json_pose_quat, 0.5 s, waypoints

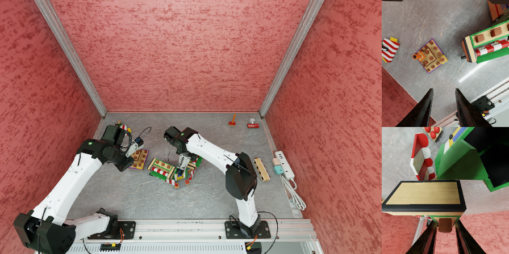R 320 -50 134, 35 -19 -92, 41 91 -3, 31. L 248 239 192, 32 -9 -94, -69 -70 -17, 41. Camera -122 -36 893, 63 -1 -77, -1 -100 1
{"right": {"position": [0.320, -0.050, 0.134], "rotation": [0.193, 0.205, 0.958, -0.056], "gripper": 0.031}, "left": {"position": [0.248, 0.239, 0.192], "rotation": [0.021, -0.908, 0.383, -0.168], "gripper": 0.041}}

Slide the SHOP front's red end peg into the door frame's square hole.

{"right": {"position": [0.321, -0.047, 0.137], "rotation": [0.209, 0.212, 0.953, -0.051], "gripper": 0.018}, "left": {"gripper": 0.040}}
